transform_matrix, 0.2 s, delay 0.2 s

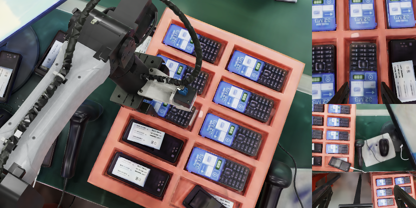R 277 -248 322, 48 -2 -88, -2 -100 1, 93. L 457 36 103, -5 -49 -87, -100 10 0, 49. Camera 282 -24 815, 23 8 -97, 34 -94 0
right matrix: 0.879 -0.017 0.476 0.277 -0.009 -1.000 -0.019 -0.248 0.476 0.013 -0.879 0.322; gripper: 0.093
left matrix: -0.083 -0.995 -0.051 0.457 -0.866 0.097 -0.490 0.036 0.492 0.003 -0.870 0.103; gripper: 0.049

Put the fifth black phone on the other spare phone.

right matrix: 0.879 -0.017 0.476 0.277 -0.009 -1.000 -0.019 -0.248 0.476 0.012 -0.879 0.322
left matrix: -0.085 -0.996 -0.038 0.457 -0.882 0.093 -0.462 0.036 0.464 -0.006 -0.886 0.099
